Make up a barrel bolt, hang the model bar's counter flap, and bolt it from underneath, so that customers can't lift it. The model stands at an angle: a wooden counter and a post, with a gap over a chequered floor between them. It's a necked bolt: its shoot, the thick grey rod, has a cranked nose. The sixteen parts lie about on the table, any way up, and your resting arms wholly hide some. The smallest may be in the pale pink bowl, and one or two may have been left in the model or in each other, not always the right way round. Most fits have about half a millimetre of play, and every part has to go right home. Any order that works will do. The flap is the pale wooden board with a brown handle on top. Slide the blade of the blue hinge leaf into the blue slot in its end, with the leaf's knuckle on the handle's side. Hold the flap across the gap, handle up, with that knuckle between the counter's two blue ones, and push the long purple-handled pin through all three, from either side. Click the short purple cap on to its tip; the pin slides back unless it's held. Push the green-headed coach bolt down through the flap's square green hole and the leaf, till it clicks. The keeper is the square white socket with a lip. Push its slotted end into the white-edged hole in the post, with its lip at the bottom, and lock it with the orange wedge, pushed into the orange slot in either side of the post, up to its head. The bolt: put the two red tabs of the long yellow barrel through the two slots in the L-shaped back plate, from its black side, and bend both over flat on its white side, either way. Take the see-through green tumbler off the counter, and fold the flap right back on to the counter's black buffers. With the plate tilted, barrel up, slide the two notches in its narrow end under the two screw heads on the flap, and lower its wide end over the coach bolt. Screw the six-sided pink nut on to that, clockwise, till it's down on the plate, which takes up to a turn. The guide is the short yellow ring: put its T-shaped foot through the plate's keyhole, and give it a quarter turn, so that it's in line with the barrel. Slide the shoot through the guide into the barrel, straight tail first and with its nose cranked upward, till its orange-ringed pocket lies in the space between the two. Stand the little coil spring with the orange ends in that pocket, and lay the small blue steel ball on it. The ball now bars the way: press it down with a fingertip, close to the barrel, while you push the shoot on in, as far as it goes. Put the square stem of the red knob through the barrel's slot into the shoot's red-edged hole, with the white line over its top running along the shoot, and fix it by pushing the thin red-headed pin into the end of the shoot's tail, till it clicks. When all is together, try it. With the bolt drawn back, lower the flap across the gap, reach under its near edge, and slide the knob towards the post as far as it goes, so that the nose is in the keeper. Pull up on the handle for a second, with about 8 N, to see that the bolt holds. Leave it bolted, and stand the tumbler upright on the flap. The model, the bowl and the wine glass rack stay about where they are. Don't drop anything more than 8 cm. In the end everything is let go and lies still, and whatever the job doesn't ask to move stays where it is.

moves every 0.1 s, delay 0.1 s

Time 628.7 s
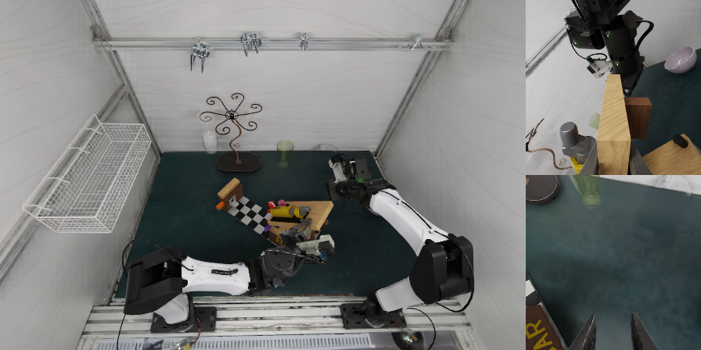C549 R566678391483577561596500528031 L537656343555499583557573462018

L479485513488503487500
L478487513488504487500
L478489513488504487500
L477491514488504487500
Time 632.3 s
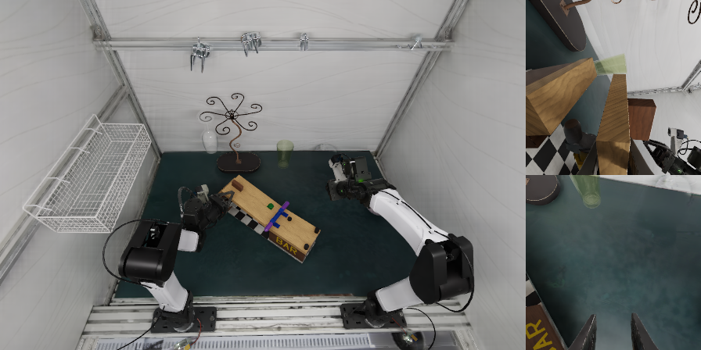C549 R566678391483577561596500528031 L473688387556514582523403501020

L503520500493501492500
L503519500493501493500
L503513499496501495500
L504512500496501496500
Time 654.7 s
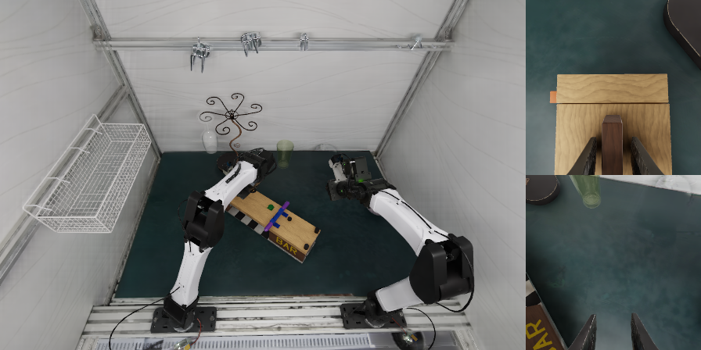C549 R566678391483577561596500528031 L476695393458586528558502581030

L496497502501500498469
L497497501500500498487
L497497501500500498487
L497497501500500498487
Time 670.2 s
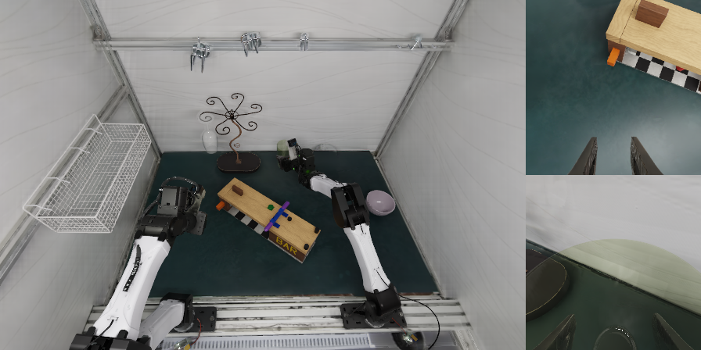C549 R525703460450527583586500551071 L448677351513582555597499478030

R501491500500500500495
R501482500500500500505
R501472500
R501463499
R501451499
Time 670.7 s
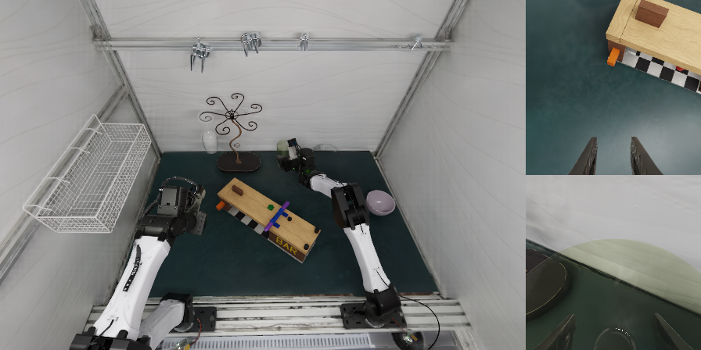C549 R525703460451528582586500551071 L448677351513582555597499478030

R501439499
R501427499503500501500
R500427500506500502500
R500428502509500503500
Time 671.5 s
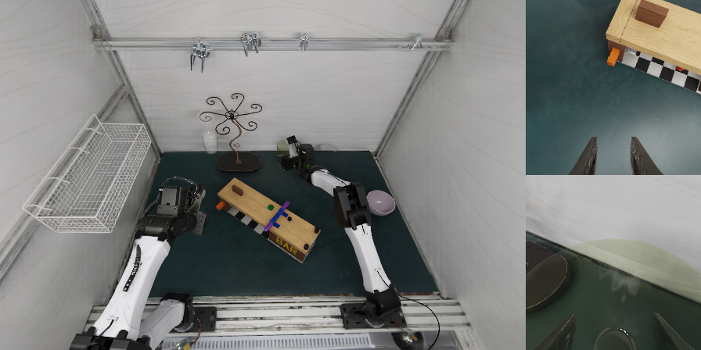C549 R526703459452539579586503551071 L448677351513582555597499478030

R499416504514500505500
R499422504513500505500
R499425503511500504500
R500436501507500503500
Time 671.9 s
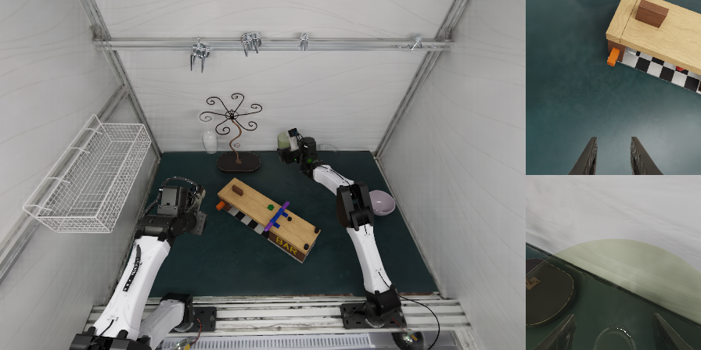C549 R526688460451532581586501551071 L448677351513582555597499478030

R500447499503500501500
R500451498
R499453493
R497453488
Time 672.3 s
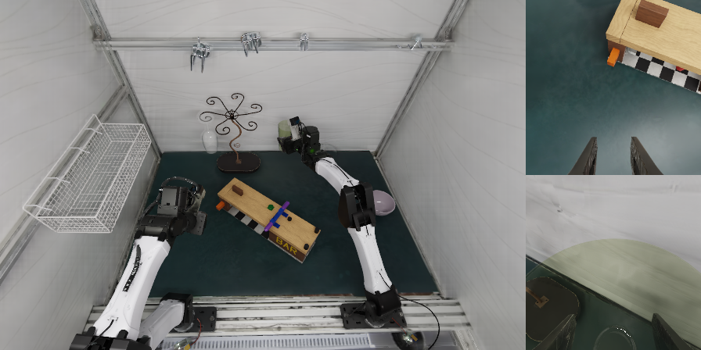C549 R525674461451528582586500551071 L448677351513582555597499478030

R490466475501499501500
R483474464501498501500
R480482460502497501500
R477484460504497502500
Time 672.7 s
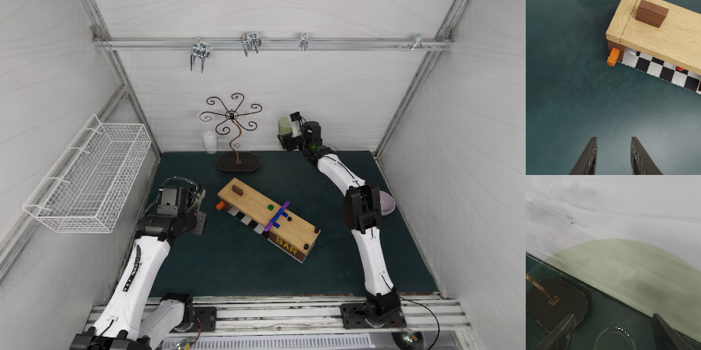C549 R524667454451531581586500551071 L448677351513582555597499478030

R478486462505498503500
R481487462505499503500
R488485475506500503500
R488482475507500503500
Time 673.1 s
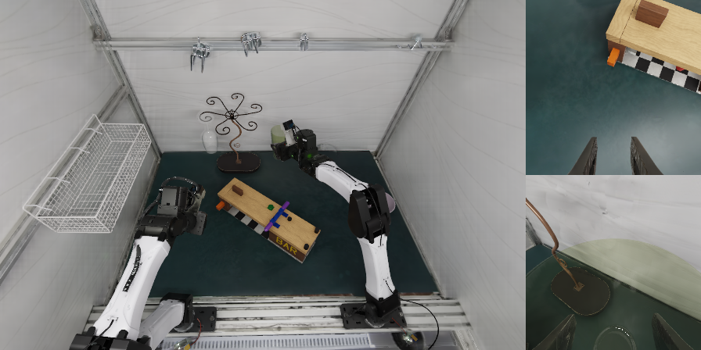C549 R515667439448534578583501555071 L448677351513582555597499478030

R487482472507500503500
R485486464506499503500
R486485472505499503500
R484485472506499504500
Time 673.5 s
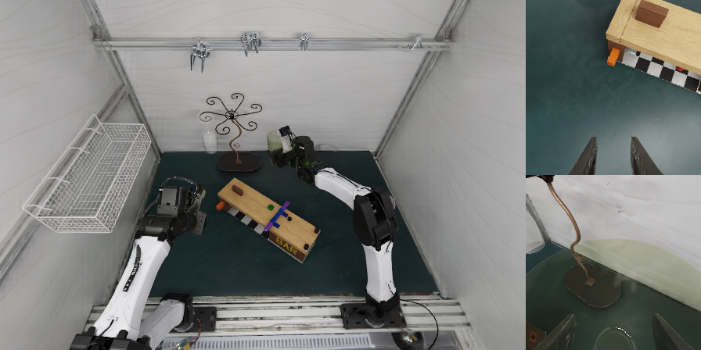C549 R512666430447533578583500556071 L448677351513582555597499478030

R486486470506500504500
R486491463504500503500
R489490473504500503500
R487488473505500503500
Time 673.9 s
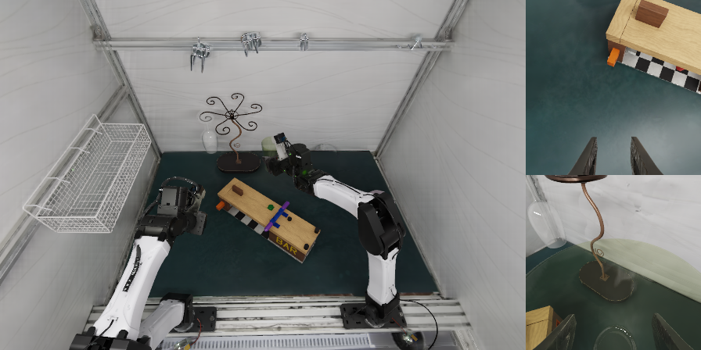C549 R506665418444532577581500559071 L448677351513582555597499478030

R488489471505500504500
R487493464504500503500
R488493472503500503500
R487491472504500503500
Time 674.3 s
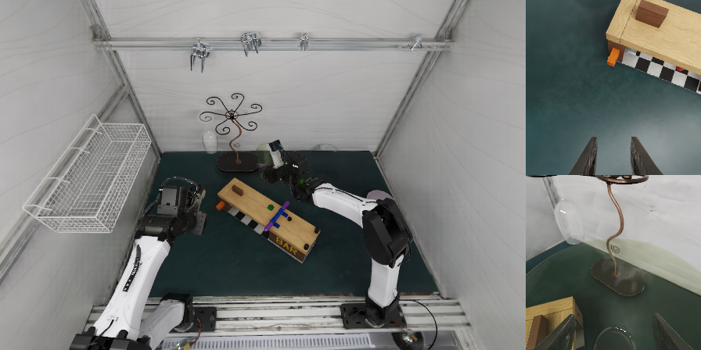C549 R502665409443531576580499560071 L448677351513582555597499478030

R488492471504501503500
R487495465503501503500
R489495473503500503500
R489494473503500503500
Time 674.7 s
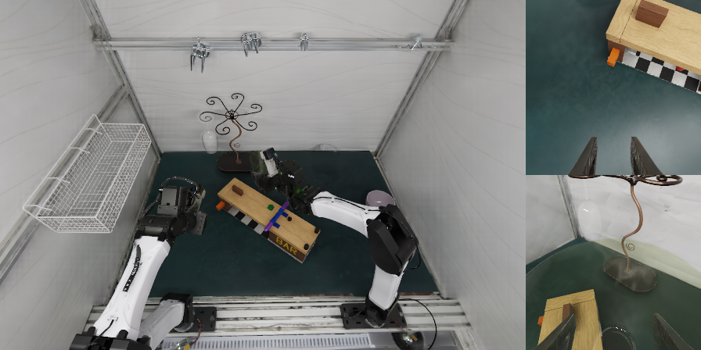C549 R497664399441531575579499562071 L448677351513582555597499478030

R490495472503501503500
R490497468502502503500
R491497475502501503500
R493502482502501503500
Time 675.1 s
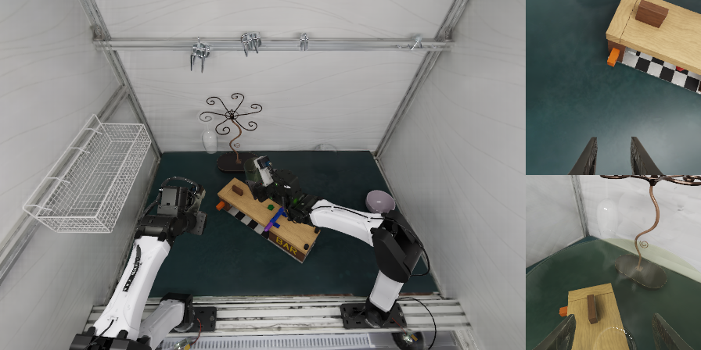C549 R492663388440530574577498564071 L448677351513582555597499478030

R498507488503503503500
R501508493502503503500
R501511495502503503500
R500509498503502503500
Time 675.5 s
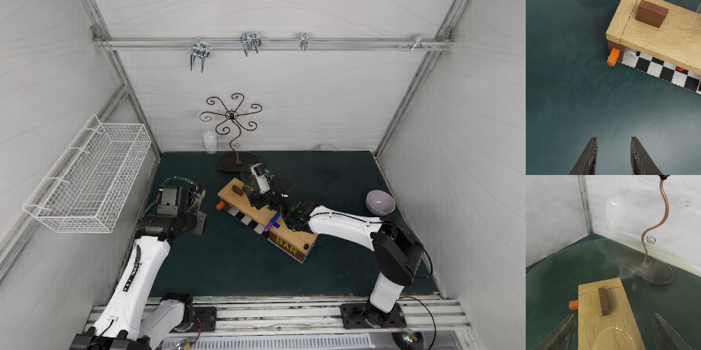C549 R491666384440530574577498563071 L448677351513582555597499478030

R501510500503502503500
R501509501502501503500
R500511501
R500513501
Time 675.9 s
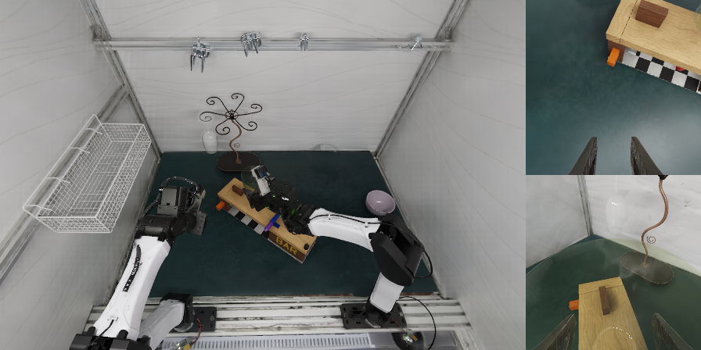C549 R491667384440528575578499563071 L448677351513582555597499478030

R500517501
R500520501
R499522501
R499521502
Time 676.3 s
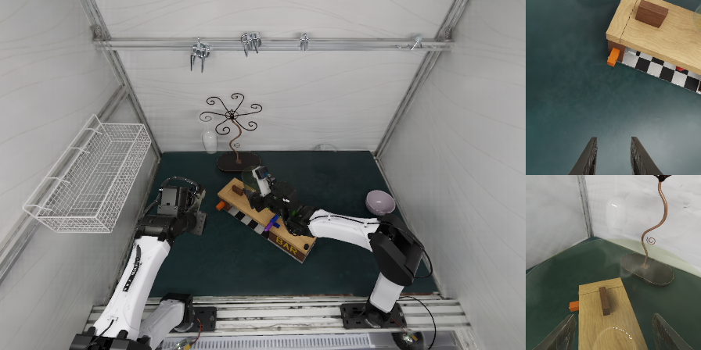C549 R491667383439527575578499563071 L448677351513582555597499478030

R499520502
R499520502
R499520501
R499520502
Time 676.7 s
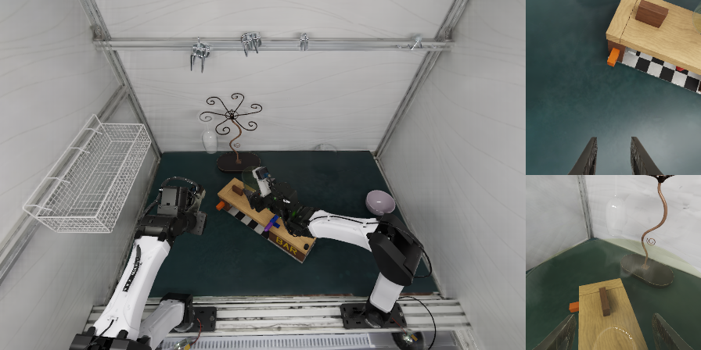C549 R491667383439525575578499563071 L448677351513582555597499478030

R499521501
R500519501
R500511501
hold
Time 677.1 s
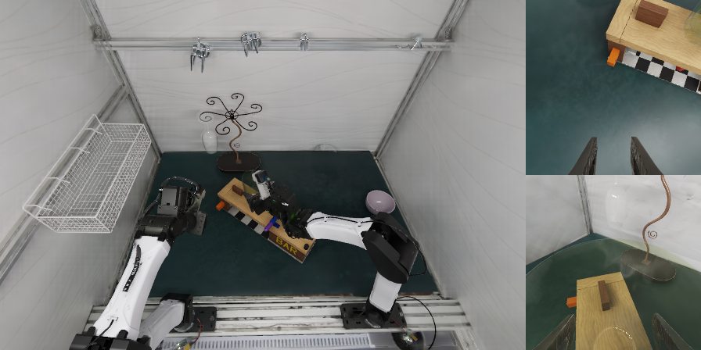C549 R491673383440528575578499563071 L448677351513582555597499478030

R500494501
R500494501
R500497501
R501498500
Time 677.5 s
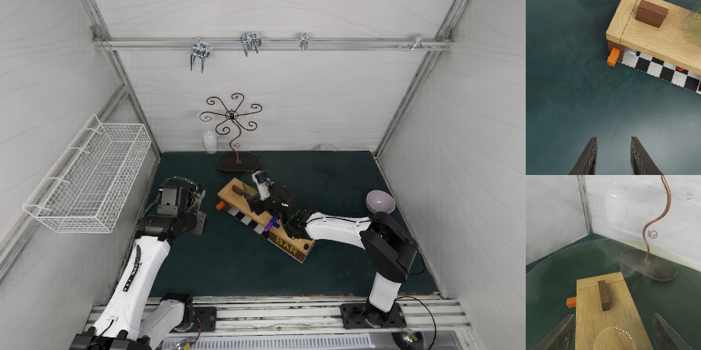C549 R491673384440527575578500563071 L448677351513582555597499478030

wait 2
R500504500
R499509500
R499513500
R499517500
R499519499
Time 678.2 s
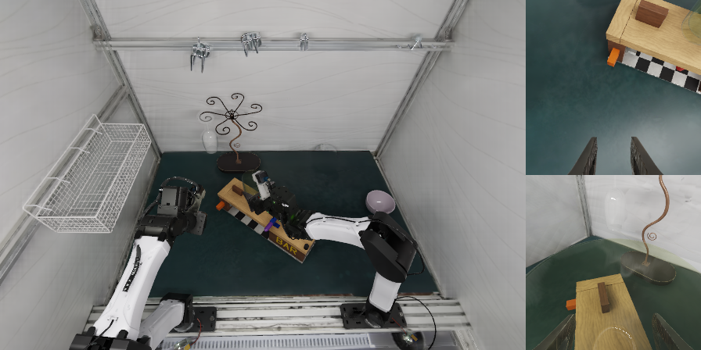C549 R491673384440525576578500562071 L448677351513582555597499478030

R500518499
R500512499
R499509499
R499507499
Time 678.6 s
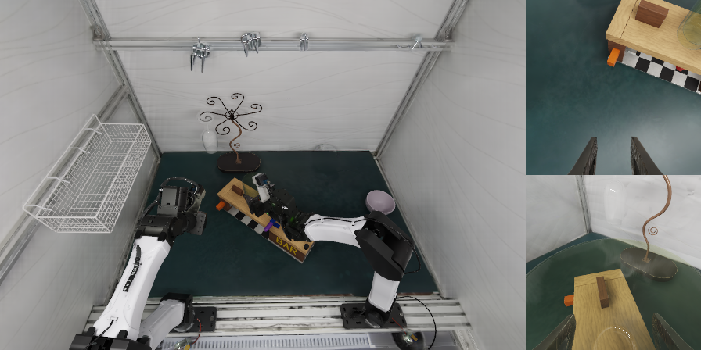C549 R491676384440526576578500562071 L448677351513582555597499478030

R499507499
R499508499
R499509499
R500509499
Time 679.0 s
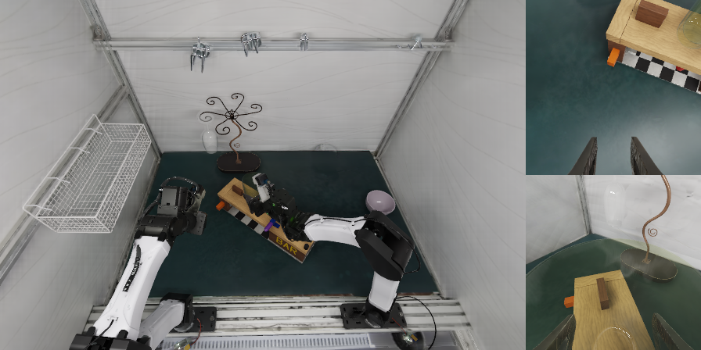C549 R491676384440525576578500562071 L448677351513582555597499478030

R500506499
R500506499
R500507499
R500506499
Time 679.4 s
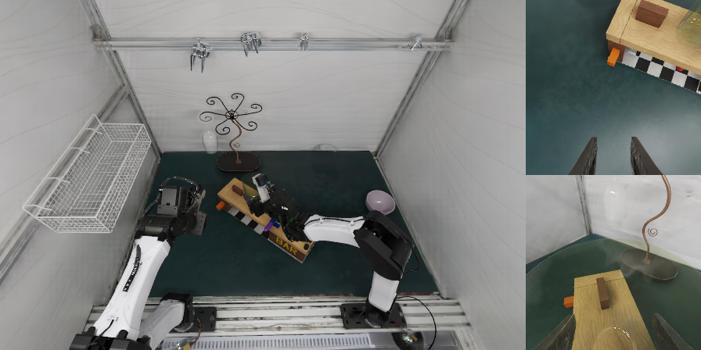C549 R491676384440525576578500562071 L448677351513582555597499478030

R500506499
R500506499498500498524
R500506499498500498524
R500508498498500498515
R501508499498500498500
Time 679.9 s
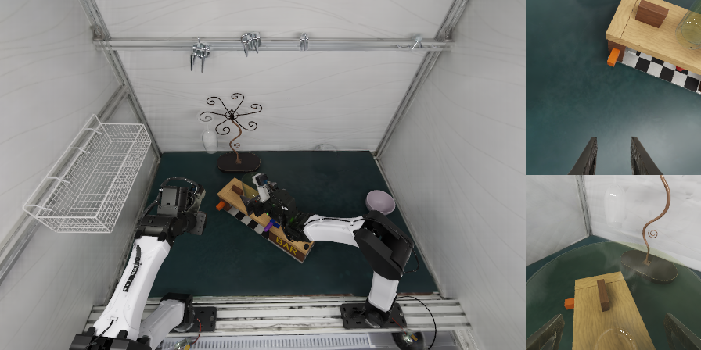C549 R491676384439524576578500562093 L448677351513582555597499478030

R501508499498500498500
R502508500498500497500
R501508499498500497500
R501508499
R505504495
R508500491
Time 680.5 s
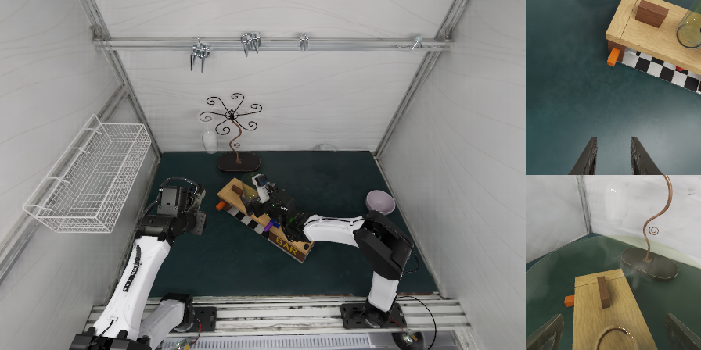C549 R491677384440526575578500562094 L448677351513582555597499478030

R514495483
R518485477
R520472475503500503500
R519467477504500505500
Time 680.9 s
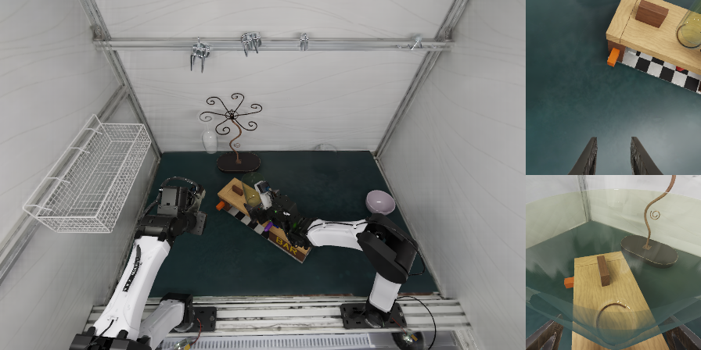C549 R495681379441531574578498563094 L448677351513582555597499478030

R517472481503500504500
R512481488502500503500
R510485490
R509487490
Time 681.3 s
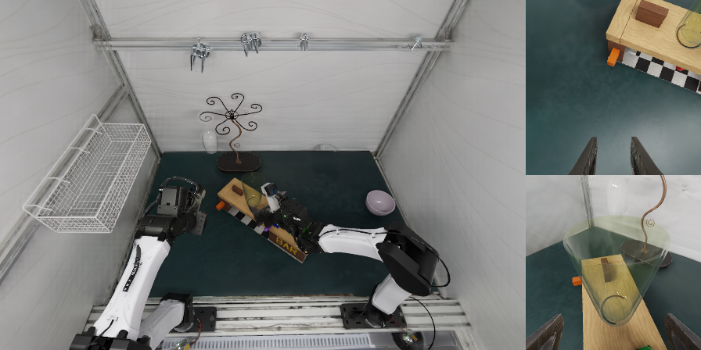C549 R499676373440528575578499563094 L448677351513582555597499478030

R510486488
R509483489502501503500
R509482491502501503500
R508484492502501503500
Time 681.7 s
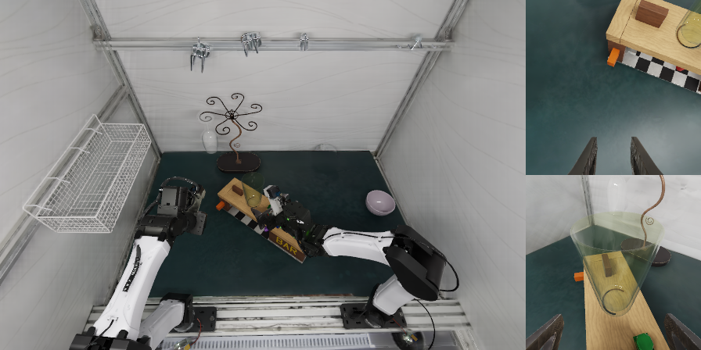C549 R501676371440529575578499563094 L448677351513582555597499478030

R509485492
R508486492
R506487494
R504487496
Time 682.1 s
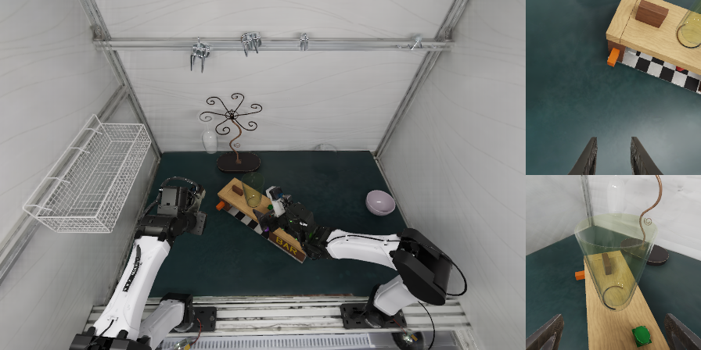C549 R503674369440528575578499563094 L448677351513582555597499478030

R503488498
R503489498
R503489498
R503489498
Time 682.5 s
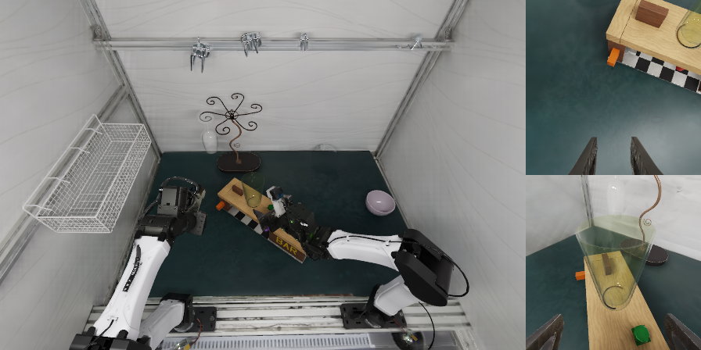C549 R504674368440528575578499563094 L448677351513582555597499478030

R502493499
R500497499
hold
hold
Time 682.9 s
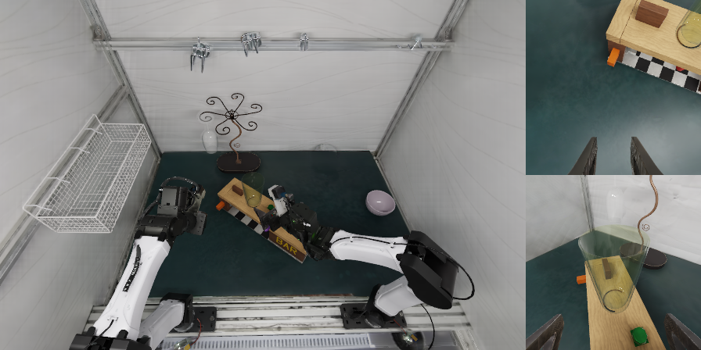C549 R504671368440526575578500562094 L448677351513582555597499478030

hold
hold
hold
hold
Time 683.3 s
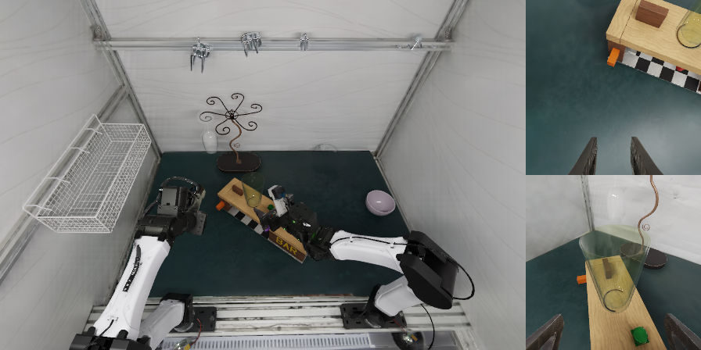C549 R504671368440526575578500562094 L448677351513582555597499478030

hold
hold
hold
hold
